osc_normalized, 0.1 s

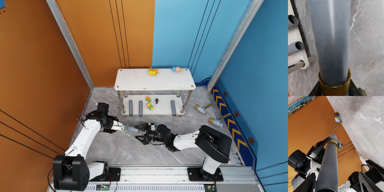R 211 107 145, 28 94 -18, -50 -2 -87, 75. L 258 239 133, 28 -33 -90, -90 24 -37, 40. Camera -124 53 893, 65 1 -76, 0 -100 -1

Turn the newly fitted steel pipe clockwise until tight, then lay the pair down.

[0.004, -0.078, 0.008, -0.065, -0.071, -0.008, -0.58, -0.005, 0.001, -0.066, 0.035, 0.055, 0.070, 1.00]
